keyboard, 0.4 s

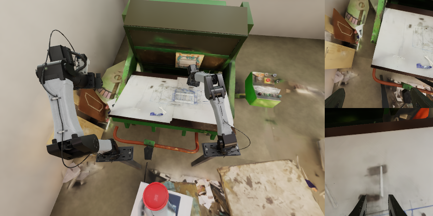R 255 978 738, 20 89 42, 95 -7 -30, 30. L -345 542 412, -2 88 48, 100 0 5, 92. Camera 1021, -1 89 46, 100 1 0

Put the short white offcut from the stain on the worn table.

R> d1 f26 w2
